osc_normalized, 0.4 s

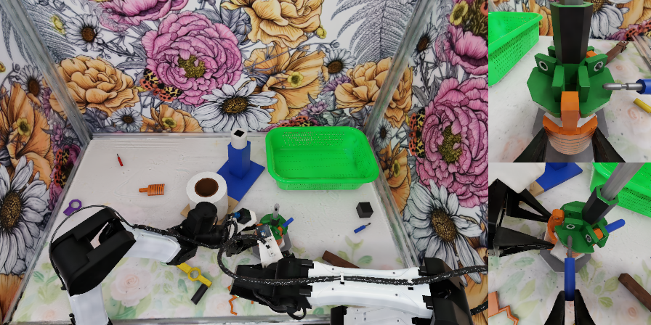R 162 -135 140, 73 -5 -68, 17 -95 25, 10. L 252 -93 89, 17 -92 -34, -98 -18 0, 43. Camera -145 -50 876, 65 -1 -76, -2 -100 0

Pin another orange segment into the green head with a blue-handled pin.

[0.021, 0.002, 0.002, 0.000, 0.000, 0.000, 1.00, 0.009, -0.057, 0.004, 0.000, 0.000, 0.000, 1.00]
